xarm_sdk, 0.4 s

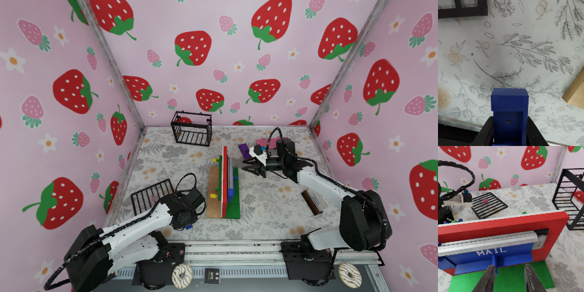R 302 -55 218, 17 93 -32, 98 -19 -3, 30. L 119 200 57, 13 -1 -99, 36 -93 5, 30. Camera -117 65 878, 62 -1 -78, -1 -100 0
right.set_servo_cartesian([302.3, -55.4, 218.4, -175.5, -71.2, 75.1])
right.set_gripper_position(277)
left.set_servo_cartesian([119.1, 200.1, 56.5, 176.9, -7.0, 21.3])
left.set_gripper_position(273)

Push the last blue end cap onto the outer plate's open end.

right.set_servo_cartesian([288.6, -57.3, 312.4, -68.4, -82.6, -32.1])
right.set_gripper_position(832)
left.set_servo_cartesian([141.3, 163.3, 141.3, 160.7, 0.2, 28.7])
left.set_gripper_position(0)
